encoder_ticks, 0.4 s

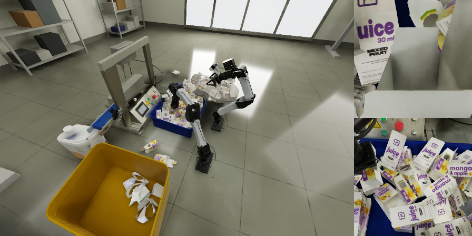R joints -9 51 107 -89 -6 -10, 143 -224 440, 85 -2 -53, 2 -100 7, 95. L joints -38 133 141 -82 1 -60, 398 -91 181, 22 -18 -96, 34 -91 25, 43. Camera -44 810 1017, 30 -65 -70, -91 -42 0
1945,2625,3268,1036,1976,1940,95,1618,3561,3654,1120,2057,1367,43

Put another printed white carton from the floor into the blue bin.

1945,2625,3268,1036,1976,1940,95,1621,3568,3658,1112,2056,1362,39
